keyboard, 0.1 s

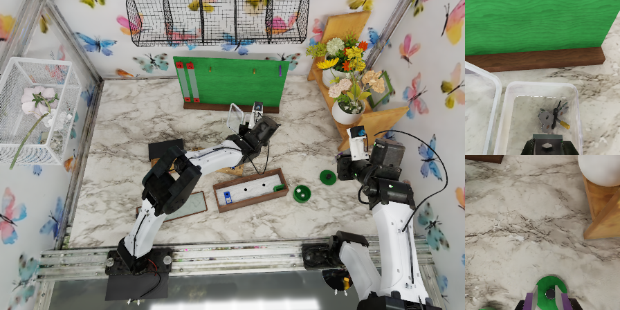R 332 726 360, -8 71 70, 99 0 11, 31. L 79 819 536, 13 57 81, 99 0 -16, 20. Camera 901, 0 89 45, 100 0 0

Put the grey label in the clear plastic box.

R> x2 L> f2 x5
